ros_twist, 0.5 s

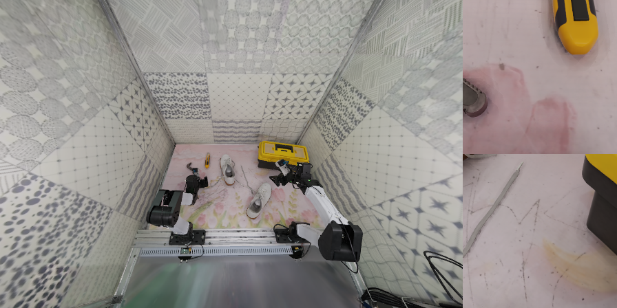R 321 -235 181, 61 51 -61, 63 -77 -1, 91. L 366 281 51, 84 -4 -54, -1 -100 6, 91. Camera -101 65 913, 63 -2 -78, -1 -100 1

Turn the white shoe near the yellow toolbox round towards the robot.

right_twist: {linear: {x: -0.048, y: 0.037, z: 0.002}, angular: {x: -0.21, y: 0.12, z: 0.64}}
right_gripper: {position: 0.091}
left_twist: {linear: {x: 0.000, y: 0.000, z: 0.000}, angular: {x: 0.00, y: 0.00, z: 0.00}}
left_gripper: {position: 0.091}
